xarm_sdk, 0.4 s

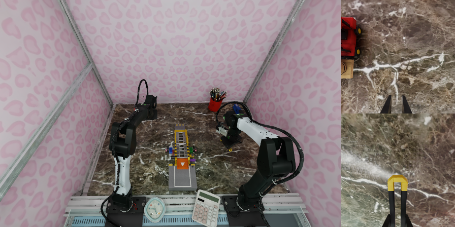R 290 -283 84, -6 -5 -100, 47 -88 2, 17. L 525 210 92, 49 5 -87, 7 -100 -2, 13. Camera -122 59 876, 65 1 -76, -1 -100 -2
right.set_servo_cartesian([289.9, -283.5, 84.4, 178.8, 4.5, 27.9])
right.set_gripper_position(162)
left.set_servo_cartesian([525.1, 210.1, 92.1, -178.6, -29.7, 3.4])
left.set_gripper_position(122)

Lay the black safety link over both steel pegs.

right.set_servo_cartesian([260.6, -229.8, 92.1, 179.7, 5.1, 18.5])
right.set_gripper_position(29)
left.set_servo_cartesian([549.7, 255.4, 125.2, -179.5, -39.2, 3.1])
left.set_gripper_position(574)
